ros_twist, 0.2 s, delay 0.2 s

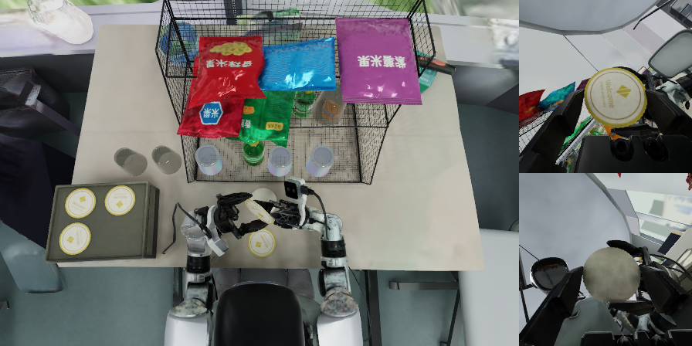R 222 -6 218, 4 73 68, 37 63 -69, 77. L 221 6 223, 13 -88 46, -58 -44 -68, 78. Camera 136 -3 843, 26 0 -96, -3 -100 -1

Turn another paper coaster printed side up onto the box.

right_twist: {linear: {x: 0.001, y: 0.002, z: -0.003}, angular: {x: -0.01, y: 0.01, z: -0.01}}
right_gripper: {position: 0.082}
left_twist: {linear: {x: 0.007, y: 0.005, z: 0.003}, angular: {x: -0.04, y: 0.03, z: 0.03}}
left_gripper: {position: 0.065}
